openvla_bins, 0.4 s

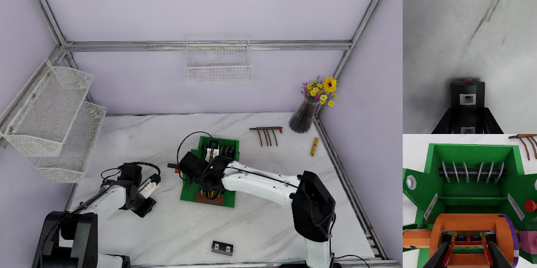R 41 135 856, 11 -2 99, 99 10 -11, 43. L -213 277 886, 14 47 87, 83 43 -37, 35. Camera 878, 0 -64 -77

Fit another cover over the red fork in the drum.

129 130 128 128 129 126 146 128 128 128 128 128 128 0
